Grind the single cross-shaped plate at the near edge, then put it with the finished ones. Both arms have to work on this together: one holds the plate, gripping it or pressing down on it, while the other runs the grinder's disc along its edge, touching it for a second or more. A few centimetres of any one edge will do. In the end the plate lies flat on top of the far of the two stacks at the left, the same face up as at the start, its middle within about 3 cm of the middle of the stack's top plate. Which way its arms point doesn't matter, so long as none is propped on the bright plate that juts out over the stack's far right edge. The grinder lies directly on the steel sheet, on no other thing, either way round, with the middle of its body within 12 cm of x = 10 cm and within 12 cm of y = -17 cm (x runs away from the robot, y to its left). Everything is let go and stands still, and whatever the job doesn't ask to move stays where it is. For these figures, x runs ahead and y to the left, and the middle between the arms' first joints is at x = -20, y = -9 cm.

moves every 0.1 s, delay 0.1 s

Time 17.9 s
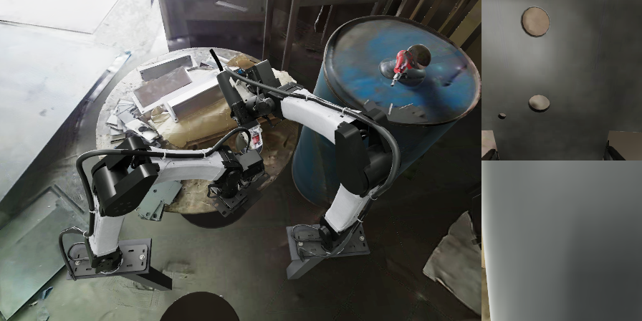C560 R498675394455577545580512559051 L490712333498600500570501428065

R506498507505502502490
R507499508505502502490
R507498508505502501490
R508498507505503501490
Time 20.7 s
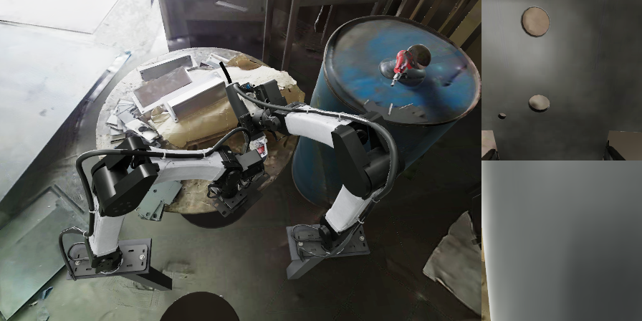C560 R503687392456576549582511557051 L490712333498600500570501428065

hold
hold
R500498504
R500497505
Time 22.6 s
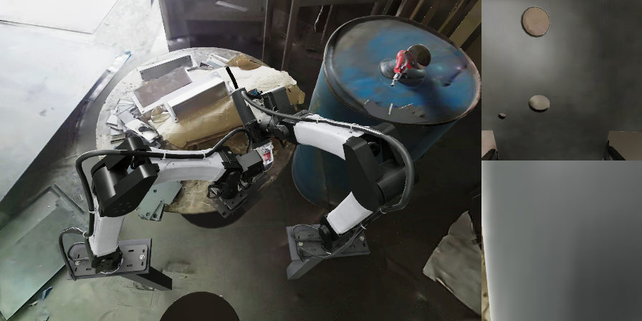C560 R509687386457575549582511556051 L490712333498600499569501428065

R509509493
R509509493
R509509493
R510509492
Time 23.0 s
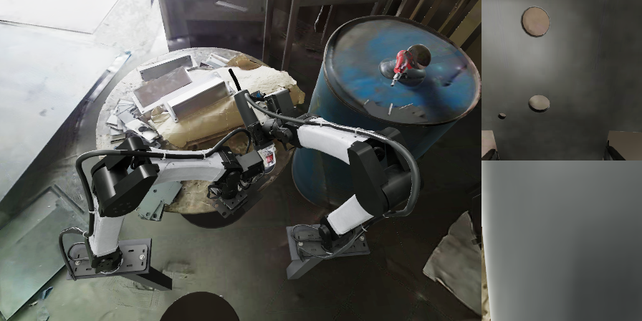C560 R510687384456575550582511556051 L490712333498600499569501428065

R510510492
R510510492
R509510493
R507510495
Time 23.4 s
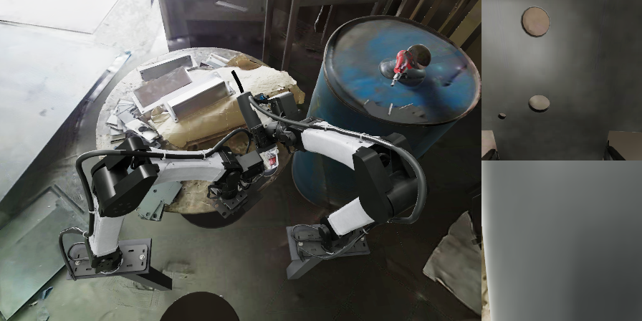C560 R513687382456575550582511556051 L490712332498600499569501428065

R505510497
R504510498
R504510498
R504510498
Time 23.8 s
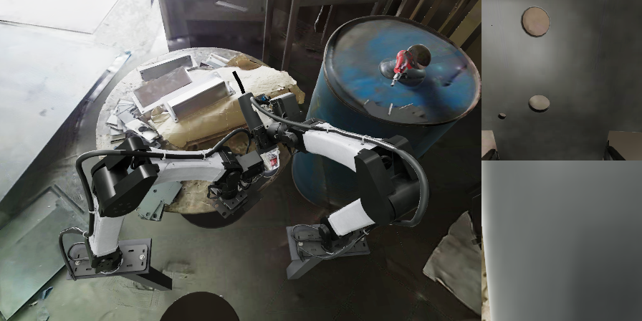C560 R513686381455574550582512556051 L490712332498600499569501428065

R503510498
R503510498
R503510498
R503510498
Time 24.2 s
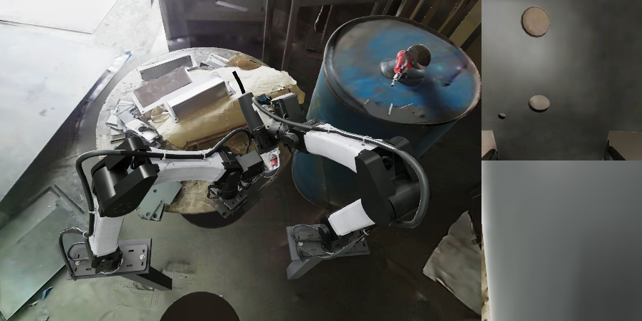C560 R513686381454574550581512557051 L490712332498600499569501428065

R503510498
R503510498
R503510498
R503509498499500497490
R504509498499500497490
R504509499499500497490
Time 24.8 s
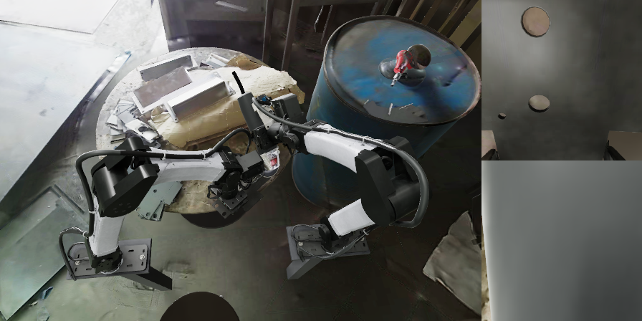C560 R513686381454573550581512557051 L490712332498600499569501428065

R504509498499500497490
R504509498498500497490
R506496501501500498490
R508483504503500500490
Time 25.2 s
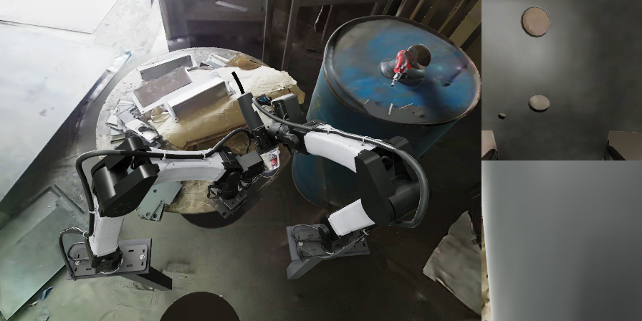C560 R513687381453573550581512557051 L490712332498600499569501428065

R507479506504497499490
R502472509506495500490
R493469511505488499490
R484462515506482499490
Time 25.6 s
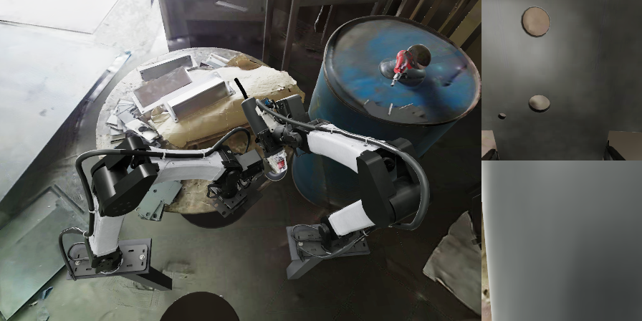C560 R518690378459580544579508560051 L490712333498600499570501428065

R477458519506478500490
R472460523506476500490
R472467519504475499490
R474475514502475498490
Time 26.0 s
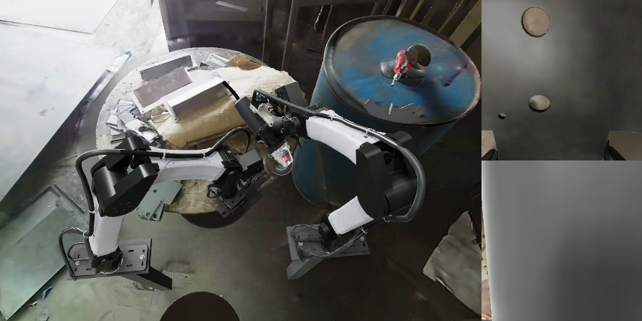C560 R516684380458584534565502576051 L490712333498600499570501428065

R475480511501475498490 L503488500502500498490
R474480511500475498490 L506477502503500495490
R472480510500474499490 L507467503504500492490
R471479510500474500490 L510456505506500489490
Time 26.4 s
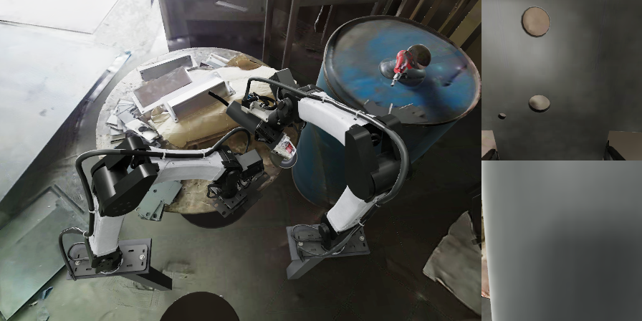C560 R515685381462590520546500589051 L489712333498600499570501428065

R471482507500475500490 L498449502506505489490
R470485502499475500490 L486447500505510490490
R473486500499481502490 L483460498504510494490
R476489499498484502490 L475470495502512497490
